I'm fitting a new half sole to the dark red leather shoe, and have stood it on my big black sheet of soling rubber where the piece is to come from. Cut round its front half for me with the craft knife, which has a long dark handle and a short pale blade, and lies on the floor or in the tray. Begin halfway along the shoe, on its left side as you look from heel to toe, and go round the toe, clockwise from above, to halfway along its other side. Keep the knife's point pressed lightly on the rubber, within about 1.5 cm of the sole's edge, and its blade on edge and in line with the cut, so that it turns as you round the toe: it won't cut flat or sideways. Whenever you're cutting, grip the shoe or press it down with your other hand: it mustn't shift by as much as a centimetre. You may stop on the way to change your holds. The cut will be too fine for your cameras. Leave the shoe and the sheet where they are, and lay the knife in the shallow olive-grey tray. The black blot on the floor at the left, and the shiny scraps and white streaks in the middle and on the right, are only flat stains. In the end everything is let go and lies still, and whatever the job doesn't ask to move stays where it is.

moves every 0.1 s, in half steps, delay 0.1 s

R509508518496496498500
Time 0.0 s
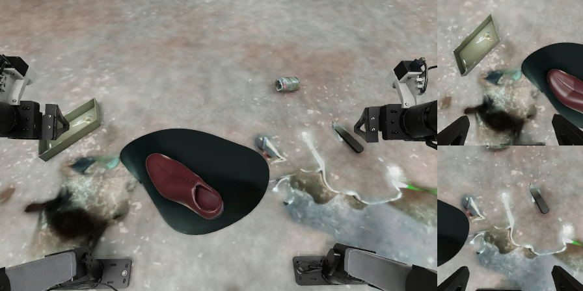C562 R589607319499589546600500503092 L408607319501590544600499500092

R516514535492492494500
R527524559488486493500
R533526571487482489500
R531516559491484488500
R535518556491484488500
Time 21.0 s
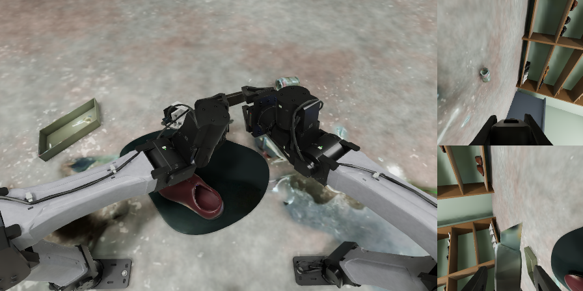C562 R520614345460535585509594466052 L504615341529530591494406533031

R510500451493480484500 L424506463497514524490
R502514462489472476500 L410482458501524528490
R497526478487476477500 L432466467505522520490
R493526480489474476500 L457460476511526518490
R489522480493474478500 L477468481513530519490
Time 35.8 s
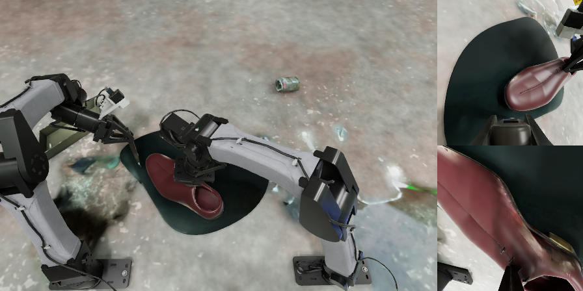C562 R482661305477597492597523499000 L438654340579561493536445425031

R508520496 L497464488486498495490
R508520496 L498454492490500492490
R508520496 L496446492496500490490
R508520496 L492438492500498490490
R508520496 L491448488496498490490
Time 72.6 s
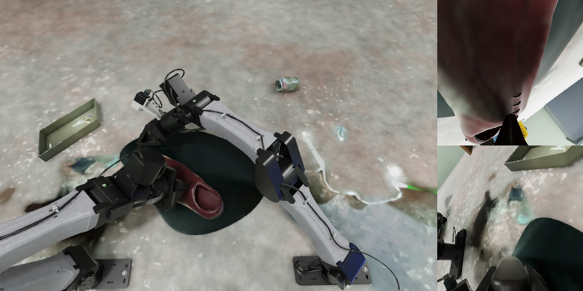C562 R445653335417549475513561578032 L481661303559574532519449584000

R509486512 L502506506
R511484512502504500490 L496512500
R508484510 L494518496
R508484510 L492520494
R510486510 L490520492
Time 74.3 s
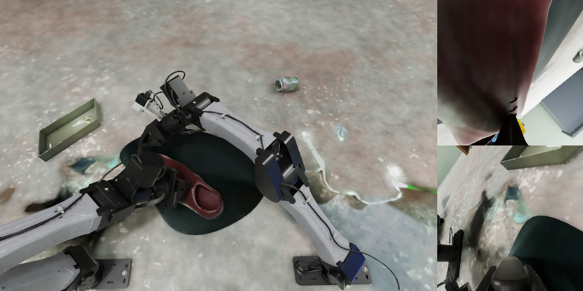C562 R445655336417551477516561577032 L482661304562570535517444581000

R506484510 L490516490494500506500
R502484506 L489518488492500506500
R500488500 L490518490492500506500
R498492496 L490516490494500506500
R498496496 L492516490494500504500
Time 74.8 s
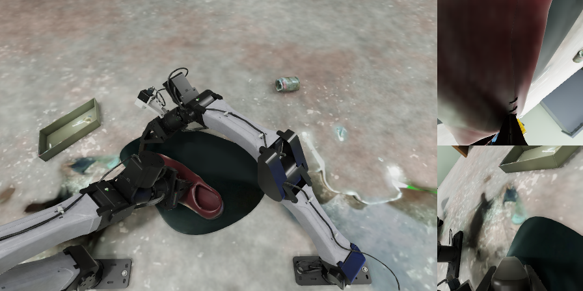C562 R447653338416550479517561578032 L482661304562570536517444581000

R498500496 L492516490494500504500
R498502496 L492516490494500506500
R498502496 L492516490492500506500
R498502498 L490516490492500506500
L490516492494500506500
L492516490494500504500
L492516490494500504500
L492516490494500506500
R502528496496496498490 L490516490492500506500
R506552494492492498490 L490516490492500506500
R512558503492496494490 L490516492494500506500
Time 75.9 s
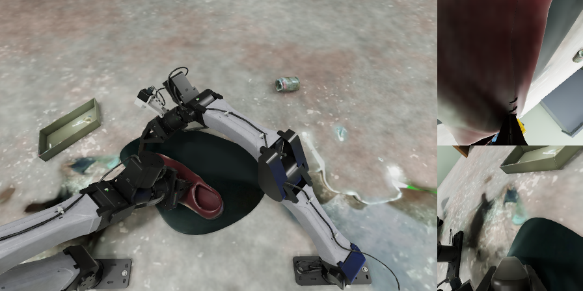C562 R447652338416550479516560578032 L482661304563569536517444581000

R519566513492498490490 L492516490494500506500
R526578535493506486490 L492516490494500506500
R531588555497512482490 L492516490494500506500
R529580563493524480490 L490516492494500506500
R523568565489532480490 L490516492494500506500
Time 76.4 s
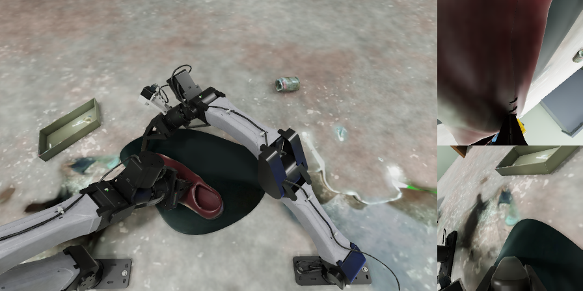C562 R449654344416551482518557580032 L482661304563569536517444581000

R527556555485538481490 L490516492494500506500
R531548555483544481490 L492516492494500506500
R534550548481546477490 L492516492494500506500
R536548544483548473490 L492516492494500506500
R534546538483546469490 L490516492494500506500
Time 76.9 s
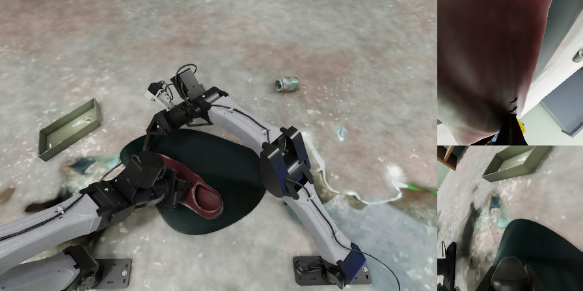C562 R450655347416553489531563571032 L482661304563569536517444581000

R531544531482546467490 L490516492494500506500
R531546531485546469490 L492516492494500506500
R534550534487548471490 L492516490494500506500
R540550534489548472490 L492516490494500506500
R546548534491548474490 L490516492494500506500
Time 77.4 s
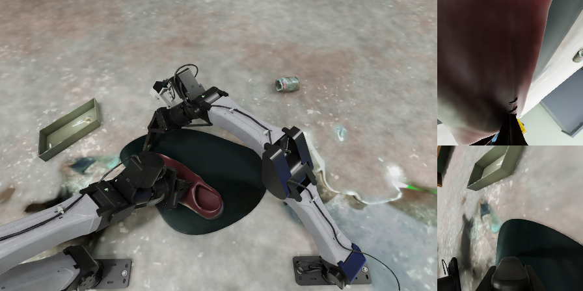C562 R452656349420560500550567556032 L482661304563569536517444581000

R550548534493548476490 L490516492494500506500
R552546534495548478490 L490516492494500506500
R554546534495548480490 L492516492494500506500
R554546534497550480490 L492516492494500506500
R556546531499550480490 L492516492494500506500
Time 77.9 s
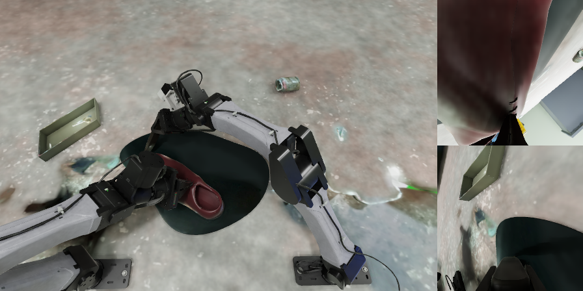C562 R455656348422562509559568543032 L482661304563569536517444581000

R558546531499552480490 L490516492494500506500
R555548525499550482490 L490516492494500506500
R553550520499550482490 L492516492494500506500
R553550516499552482490 L492516490494500506500
R555552513497552482490 L492516490494500506500
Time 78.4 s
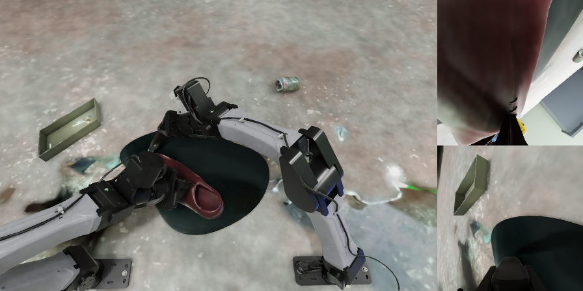C562 R460657348426563524568568528032 L482661304563569536517444581000

R556554509497554482490 L490516492494500506500
R560556507495556480490 L490516492494500506500
R564556505495556480490 L490516492494500506500
R566558501493556480490 L492516492494500506500
R568560497491556480490 L492516492494500506500
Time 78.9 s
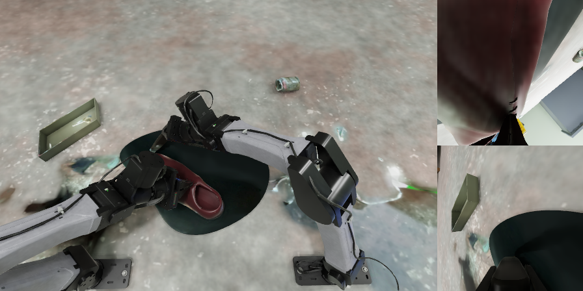C562 R464657345434564540572568510032 L482661304563569536517444581000

R570562493489556480490 L492516492494500506500
R572564491489556480490 L490516492494500506500
R574564489487556481490 L490516492494500506500
R575566485487554481490 L492516492494500506500
R577566480485552481490 L492516490494500506500
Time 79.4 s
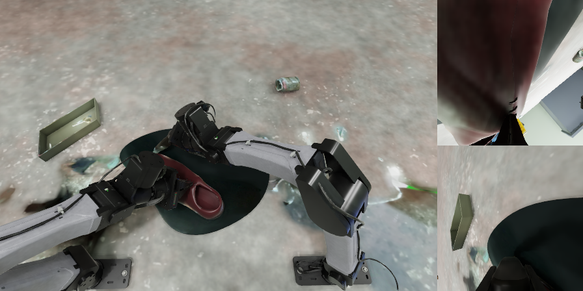C562 R469657343443565551571570490032 L482661305563569536517444581000

R581566476485550481490 L492516490494500506500
R581566470485548481490 L490516492494500506500
R583564468487542479490 L490516492494500506500
R584564464489536476490 L490516492494500506500
R586560464491530476490 L492516492494500506500
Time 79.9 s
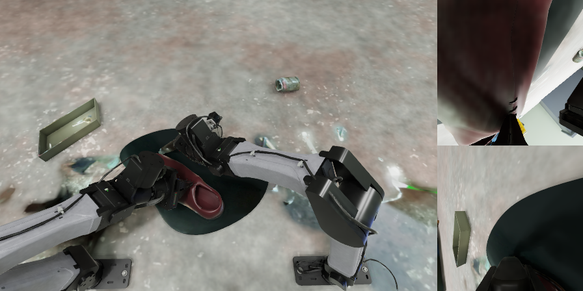C562 R476658338454566559564571471032 L482661305563569536517444581000

R585560466493524474490 L492516492494500506500
R588560464495522470490 L492514492494500506500
R588560464495522468490 L490516492494500506500
R596566458492524462490 L490516492494500506500
R602570451492526458490 L492516492494500506500
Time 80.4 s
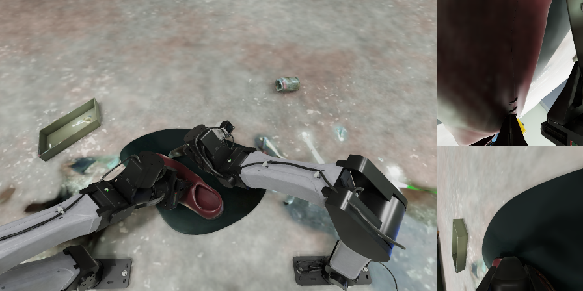C562 R484658334460566564562571466032 L482661305563569536517444581000

R602568449492530458490 L492516490494500506500
R604566447492532458490 L492516490494500506500
R600560447490534458490 L490516492494500506500
R598556447490536460490 L490516492494500506500
R590552450488536461490 L490516492494500506500
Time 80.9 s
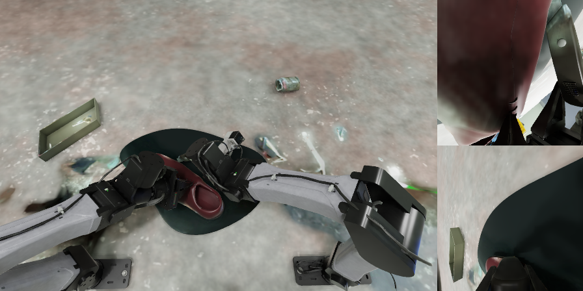C562 R491658327470566569559569459032 L482661305563569536517443581000

R584546450488536461490 L492516492494500506500
R582556448484534457490 L492516490494500506500
R582564446480532451490 L490516492494500506500
R580562444476528449490 L490516492494500506500
R577558442474524449490 L490516492494500506500
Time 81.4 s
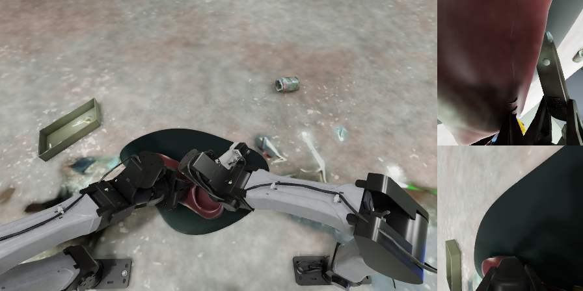C562 R494657321483571569554565446032 L482661305563569536517443581000

R573558441472516447490 L492516490494500506500
R571558439470510447490 L492516490494500506500
R571556441467502443490 L492516492494500506500
R570552445467496441490 L490516492494500506500
R572548447467492441490 L490516492494500506500
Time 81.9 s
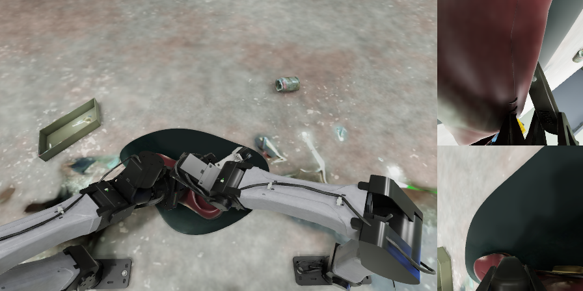C562 R496655316493577563555556438032 L482661305563569536517443581000

R574544449467490441490 L490516492494500506500
R560526465480496459490 L492516492494500506500
R549508480493502476490 L492516492494500506500
R542490496499504484490 L492516492494500506500
R540470508503506488490 L490516492494500506500
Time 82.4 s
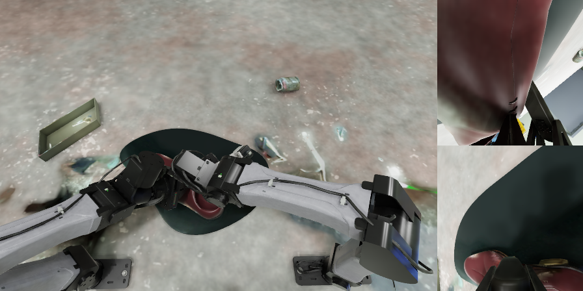C562 R499654314496581558560549436032 L482661305563569536517443581000

R541464512504506490490 L490516492494500506500
R539462512504506490490 L492516492494500506500
R535458514502508492490 L492516490494500506500
R533458515502508494490 L492516490494500506500
R531472511500506492490 L490516492494500506500
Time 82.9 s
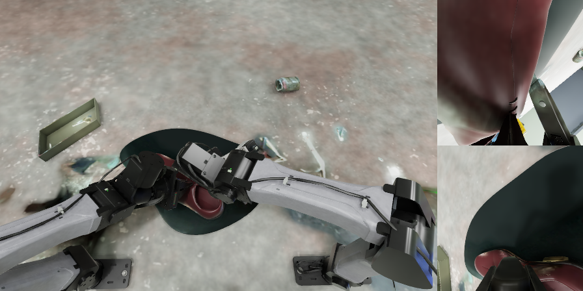C562 R500646316493580560556553436032 L482661305563569536517443581000

R532488505499504488490 L490516492494500506500
R528500501499504486490 L490516492494500506500
R526504499499504484490 L492516490494500506500
R526504501499504484490 L492516492494500506500
R526504501499504486490 L490516492494500506500
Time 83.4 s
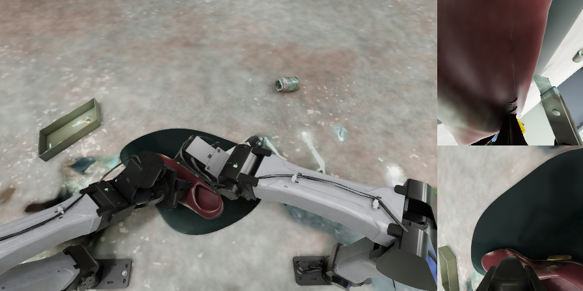C562 R501644316493580560555553436032 L482661305563569536517443581000

R524502501499504486490 L490516492494500506500
R520504503501504488490 L490516492494500506500
R514502505502504492490 L492516490494500506500
R510504506502502494490 L492516490494500506500
R506504504 L492516492494500506500
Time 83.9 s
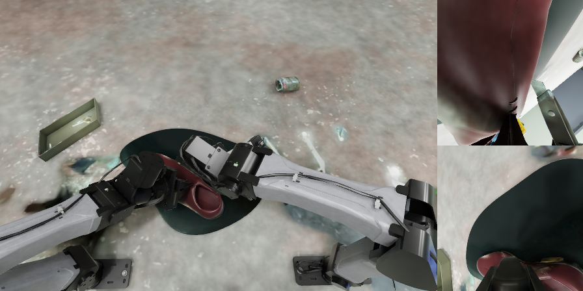C562 R504643316497580559557550435032 L482661305563569536517443581000

R502504504 L490516492494500506500
R498504502 L490516492494500506500
R498504500 L490516492494500506500
R498504500 L492516492494500506500
R498504500 L492516490494500506500
R498506500 L492516490494500506500
R498504500 L490516492494500506500
R498504500 L490516492494500506500
R498504500 L490516492494500506500
L492516492494500506500
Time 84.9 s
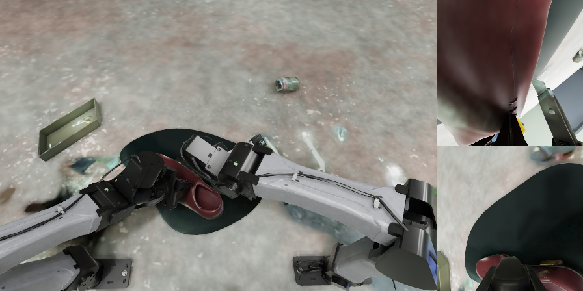C562 R504644316498580560558550435032 L482661305563569536517443581000

L492516492494500506500
L492516492494500506500
L490516492494500506500
L494486496496500504500
L500456500498500502500
L502444502
L500430498500504498500
L500418500504506492500
L500394500510506490500
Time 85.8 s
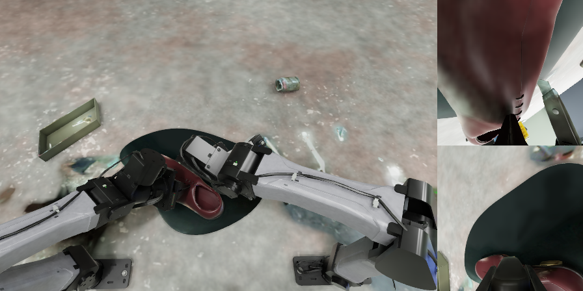C562 R504644316498580560558550435032 L480660302558575530520451585000

L498378502513504487500
R492474508506504510490 L491382516522494495500
R487446519511506520490 L483398531530484505500
R477430529517508531490 L476404545538474508500
R470418535524510541490 L472398553547468510500
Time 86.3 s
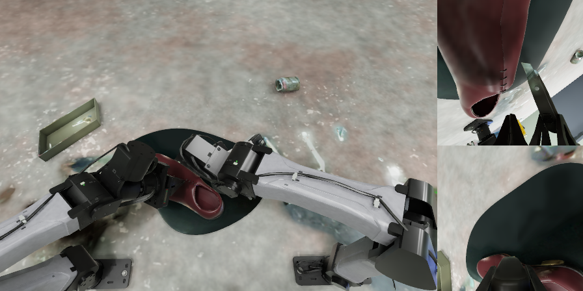C562 R503642317497579561556552436032 L477649303555575537518446582000

R462418538526508549490 L473382559552466506515
R456410538531506555490 L473370565556462503515
R452412538533506557490 L473368569558462501527
R450422536531506557490 L473370569558462501516
R448428536531506557490 L473372569558460501524
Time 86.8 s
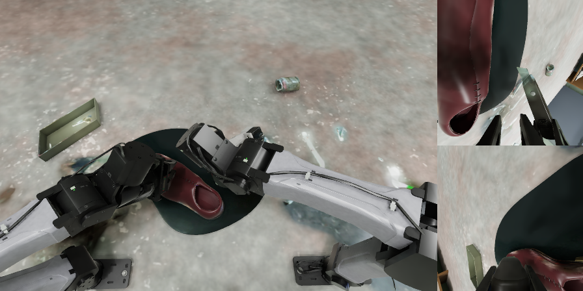C562 R496633323482569570542570442032 L472639310538569562513430570030

R450430534529506557490 L479370567558462499516
R461432528524504549490 L487380557550470494508
R463428528524504549490 L491388554546470490508
R467428526524504547490 L494398550541470488508
R469430521522504545490 L500400548541472486505
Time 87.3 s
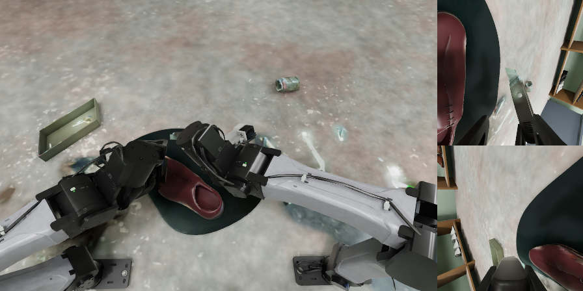C562 R490630328472558577528581449032 L467632317521558579509419558052

R473432517520502541490 L502402542537474484500
R475434515518502539490 L502408540533478482500
R477440515518502535490 L506412538531480481500
R479444513516502535490 L508418538529484479500
R479446513516502533490 L508420538527484479500
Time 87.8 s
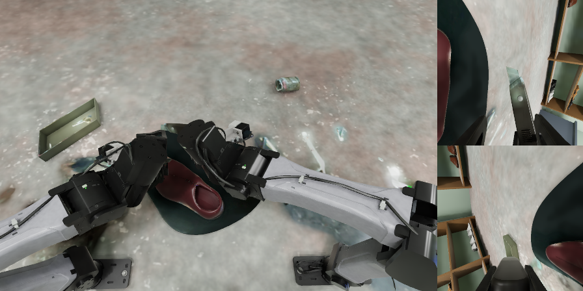C562 R486626330466549580519587454032 L467629321512551585506414551053

R481450513515500531490 L508420534527486479500
R484456509513500527490 L507422528523488479500
R488462507511500524490 L507422524523490479500
R490464504509500522490 L507424522521492481500
R492464504507500520490 L507424520521492481500
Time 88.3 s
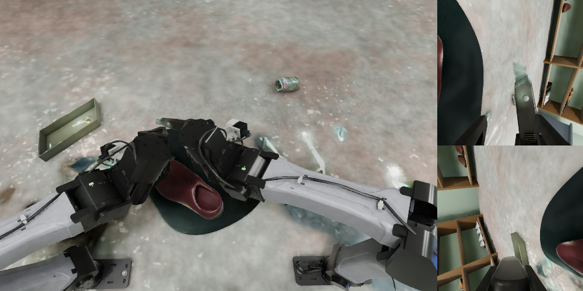C562 R484625331463545582514589457032 L467629323511549587503413549053

R492466504507500520490 L507426520519494481500
R494468504507500518490 L505436516517494483500
R494470502507500516490 L500460510512496489500
R496470500505500514490 L496480504506498496500
R496472498502500510490 L496488500
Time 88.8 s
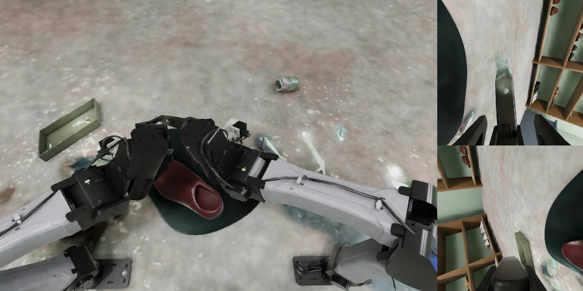C562 R484623332462541583509591459032 L469621325512541590496409542053

R498480498502498506490 L498492500
R498490498 L496494498
R496496498 L496496498
hold
hold
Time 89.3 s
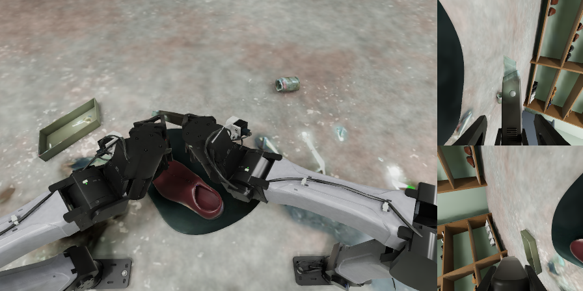C562 R484620332461539583506592460032 L468620326512540591495409541053

hold
L502504500
L502504500
L502504500
L502504500
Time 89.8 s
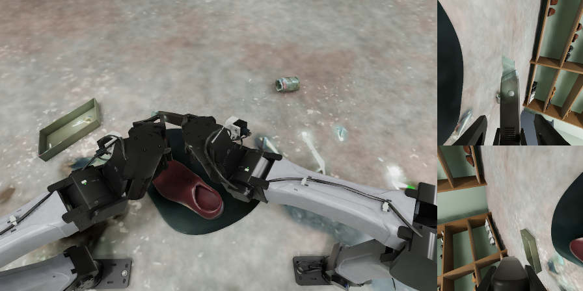C562 R484620331460539583506591460032 L468619325512540591495409541053

L502504500
L502504500
L504510494496502504500
L505516488494504506500
L510518510496506506500
L513520527498506504500
L520522539498510504500
L521516531500510502500
L523510527502510500500
R502504500 L523506525502510498500
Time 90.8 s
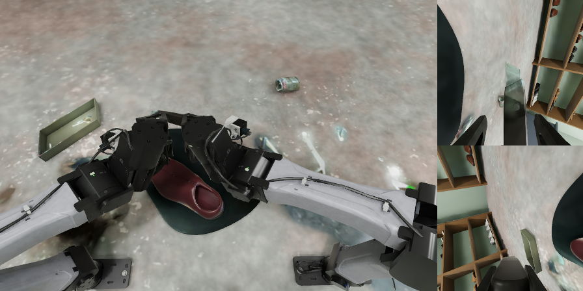C562 R483620331460539583506592460032 L468622330511541590496409542053

R502506500 L519510527500508500500
R502506500 L519510519500508500500
R502504500 L517504515502506500500
R502504500 L511502516504502498500
R500504500 L507504520502498498500
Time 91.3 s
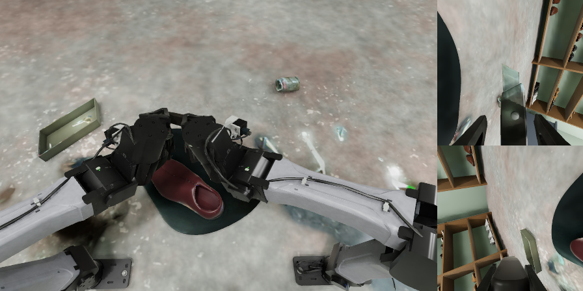C562 R483620331460539583506592460032 L469623333512541591496409541053

L505506518
L507506516
L507502514
L511502512
L510502510
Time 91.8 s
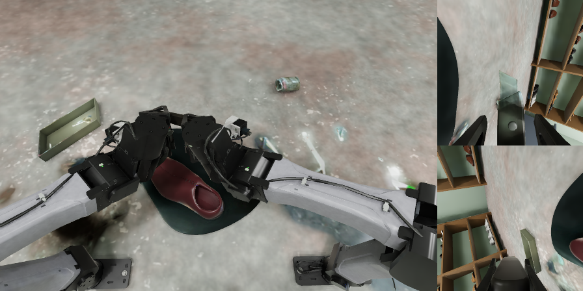C562 R484620331460539583506592460032 L468624336510540591495409541053

L512502507
L510502506
L510502506
L510504506
L510504504
L508502502
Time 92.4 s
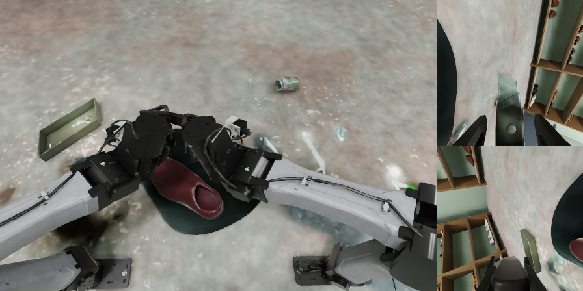C562 R484620331460539583506592460032 L469624336510540591495409541053

L506500500
hold
hold
hold
hold
L500500500502500500460
